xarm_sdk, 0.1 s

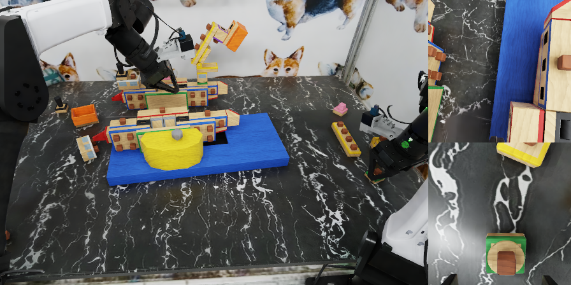R 242 -445 38, 17 9 -98, 34 -94 -3, 59. L 454 31 145, 14 -55 -83, -98 -20 -3, 0. Camera -158 -35 505, 74 -4 -67, -6 -100 0
right.set_servo_cartesian([242.0, -445.0, 37.8, -178.3, -11.1, 19.5])
right.set_gripper_position(545)
left.set_servo_cartesian([454.1, 31.0, 144.5, -177.8, -34.2, -79.9])
left.set_gripper_position(0)

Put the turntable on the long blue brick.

right.set_servo_cartesian([251.5, -448.0, 25.6, -179.5, -11.6, 18.5])
right.set_gripper_position(547)
left.set_servo_cartesian([454.3, 31.1, 143.4, -178.0, -34.3, -79.6])
